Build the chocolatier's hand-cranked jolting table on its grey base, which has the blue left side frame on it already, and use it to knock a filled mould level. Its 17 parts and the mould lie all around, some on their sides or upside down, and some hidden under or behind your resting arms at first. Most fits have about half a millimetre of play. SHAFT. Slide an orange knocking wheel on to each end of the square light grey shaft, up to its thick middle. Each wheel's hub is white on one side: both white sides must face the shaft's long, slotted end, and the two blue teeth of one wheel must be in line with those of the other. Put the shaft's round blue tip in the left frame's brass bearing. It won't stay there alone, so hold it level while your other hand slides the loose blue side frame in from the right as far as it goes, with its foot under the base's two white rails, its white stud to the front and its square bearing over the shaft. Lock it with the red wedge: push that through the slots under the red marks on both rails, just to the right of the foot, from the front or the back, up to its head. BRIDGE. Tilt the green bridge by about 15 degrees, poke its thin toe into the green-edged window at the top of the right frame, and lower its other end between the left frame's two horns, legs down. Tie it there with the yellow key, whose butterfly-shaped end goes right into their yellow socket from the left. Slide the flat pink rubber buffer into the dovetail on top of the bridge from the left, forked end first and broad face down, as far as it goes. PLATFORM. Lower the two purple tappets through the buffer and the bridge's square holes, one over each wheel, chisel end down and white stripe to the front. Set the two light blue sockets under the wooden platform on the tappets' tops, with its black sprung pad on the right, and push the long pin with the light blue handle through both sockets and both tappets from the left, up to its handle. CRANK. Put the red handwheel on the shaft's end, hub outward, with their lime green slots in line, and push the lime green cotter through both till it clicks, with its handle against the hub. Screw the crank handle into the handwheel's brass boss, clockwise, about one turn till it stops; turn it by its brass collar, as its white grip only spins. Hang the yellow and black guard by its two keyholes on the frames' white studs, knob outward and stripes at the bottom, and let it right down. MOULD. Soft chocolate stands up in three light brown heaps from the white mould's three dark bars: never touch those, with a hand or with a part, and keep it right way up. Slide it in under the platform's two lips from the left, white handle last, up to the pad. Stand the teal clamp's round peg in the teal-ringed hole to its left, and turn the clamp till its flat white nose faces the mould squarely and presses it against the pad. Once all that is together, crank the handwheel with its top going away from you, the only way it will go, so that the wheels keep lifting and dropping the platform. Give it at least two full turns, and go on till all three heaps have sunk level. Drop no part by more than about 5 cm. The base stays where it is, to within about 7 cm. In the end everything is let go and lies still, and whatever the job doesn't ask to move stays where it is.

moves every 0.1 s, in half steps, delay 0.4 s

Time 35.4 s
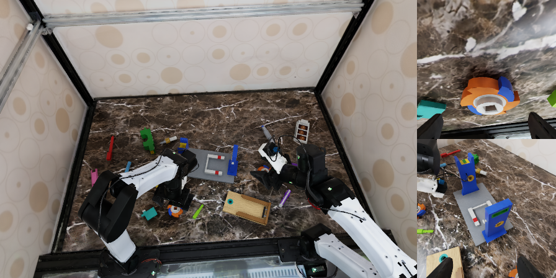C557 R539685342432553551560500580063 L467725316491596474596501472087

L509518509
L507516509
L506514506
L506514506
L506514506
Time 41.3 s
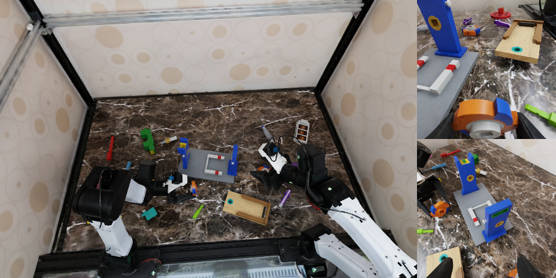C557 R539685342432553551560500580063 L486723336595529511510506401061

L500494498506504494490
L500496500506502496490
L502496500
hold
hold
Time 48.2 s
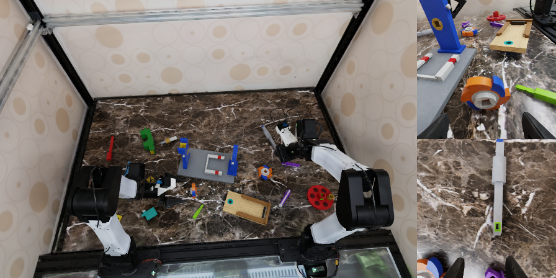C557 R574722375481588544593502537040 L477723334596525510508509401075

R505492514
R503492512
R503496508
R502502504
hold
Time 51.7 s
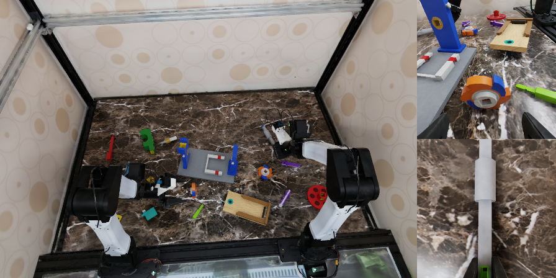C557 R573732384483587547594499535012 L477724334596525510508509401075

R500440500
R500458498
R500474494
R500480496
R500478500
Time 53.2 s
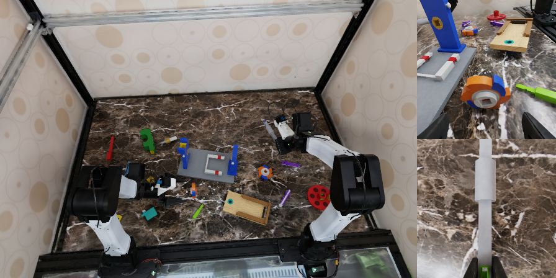C557 R573723384483587546594499535012 L477724334596525510508509401075

R381420476489424517490 L495440540473478536500
R367418447483410519490 L492420532459464543500
R365426422477404520490 L491418517443454548500
R375446399470406522490 L499446492419444538500
R388460386464410522490 L505472480406436529500
R406468385466422522490 L510498471400432521500
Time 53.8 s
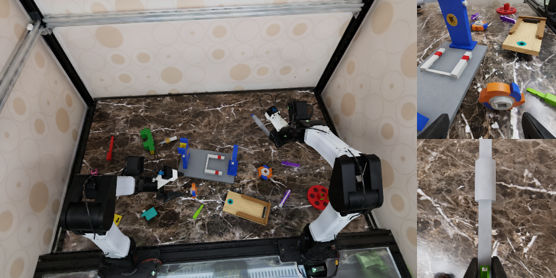C557 R558706386466585541580502560012 L476714341591539517516505401075

R419466392468430522490 L512502473407432516500
R438474407473446520490 L511490483423434511494
R453480425475456518490 L511480489435436509494
R474498446477472512490 L513476493445438506494
R485510463481482509490 L513472493451440507500
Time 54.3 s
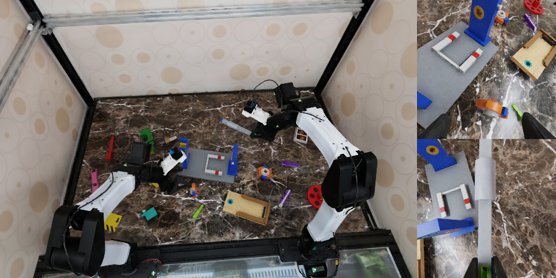C557 R537690373444582511539515591012 L479707339576563518548465420075

R490516475483490507490 L513470493456440505500
R491518481486492505490 L513468493458438505500
R491518485486494505490 L514466497460430503495
R491518485486494505490 L516466501460424503495
R493516489488496505490 L524466532478414502492
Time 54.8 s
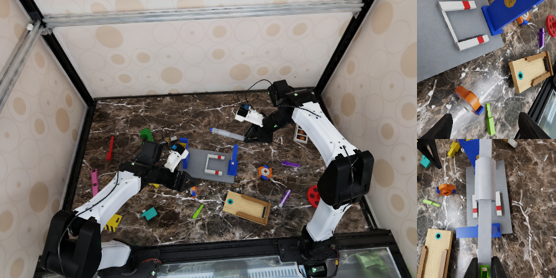C557 R532685366439579498523521595012 L482706335566573516572444459068

R495508492494496504490 L532468562496408504494
R496502494 L540462591520408499491
L546454617538410495494
L551438626551408482492
L557420624560406470495
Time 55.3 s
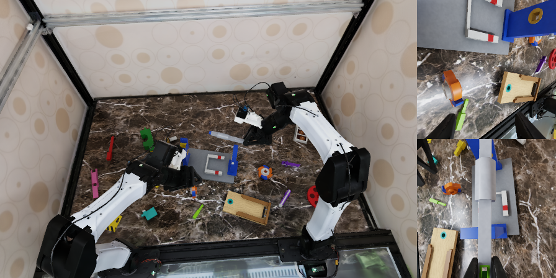C557 R531688364438578492520526594012 L488704334555580523582443505059

L555402606561412458500
L550392590559416452500
L541384571556422444500
L538382555554424438500
L531386542551430431500
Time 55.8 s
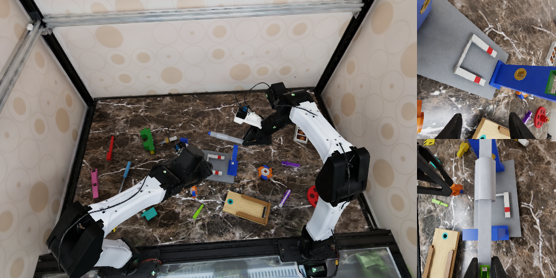C557 R531687364437577491519526594012 L500701348539570560571436529049

L528390534549432427500
L515412541538448443500
L507432547527464460500
L499444538520478473500
L494452526515484483500
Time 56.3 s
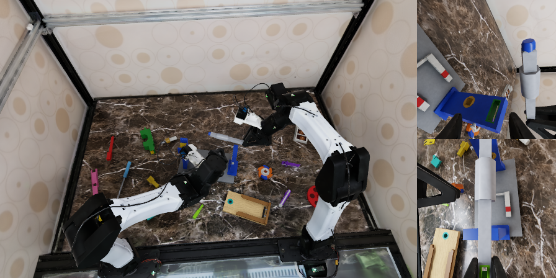C557 R531688364437577491519527594012 L509690355526542587537412531049

L493460516513488487500
L495466512511490491500
L495468510509492493500
L495470510509492493500
L497474508506494494500
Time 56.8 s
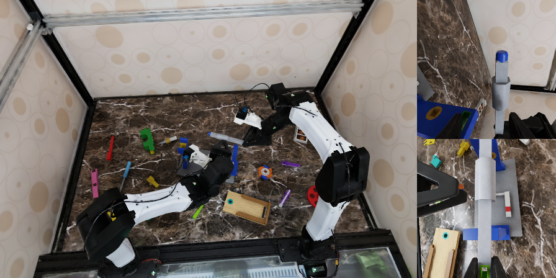C557 R531688363437577491519527594012 L511686359521532593521406527049

L498482506506496496500
L498490502
L498496500
hold
hold
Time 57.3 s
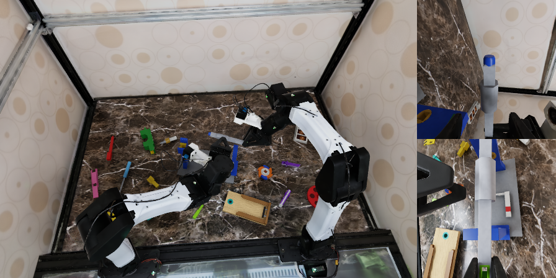C557 R531688363437577491519527594012 L511682361519528594517405525049

hold
L501508510
L501512520498502504500
L503512520
L511512521
L517508517498506500500
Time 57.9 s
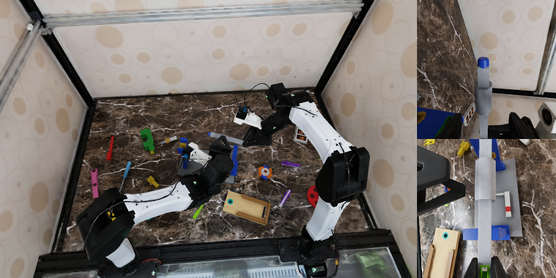C557 R531688363437577491519527594012 L511681361518526595516404524049

L517508519498506500500
L515506515
L515506513498506500500
L515506513498506500500
L515506513498506500500
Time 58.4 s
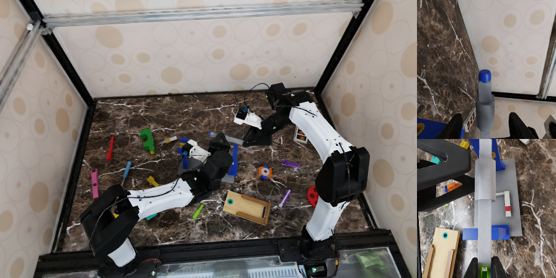C557 R531688364437578491519527594012 L510683366516527595517405525049

L515508511498506500500
L515506509500506500500
L514506505500506500500
L512504503
L512502501
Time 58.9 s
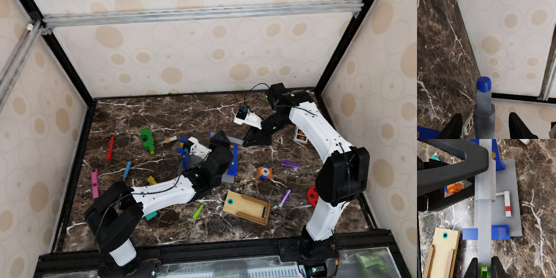C557 R531688364437578491519527594012 L510684368516528595517405525049

L512502501
L510504501
L510504501
L506504500498504500460
L504502500498502500460
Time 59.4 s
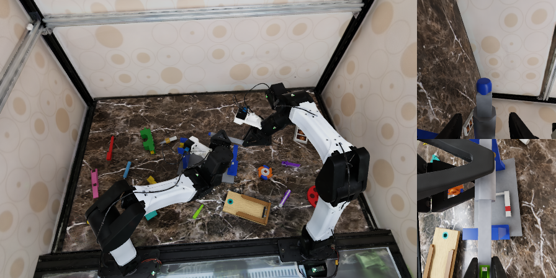C557 R531688364437578491519527594012 L511684369517527595517404524049

L500500500500500500470
L500500500500500500481
L500500500500500500481
L500500500500500500481
hold
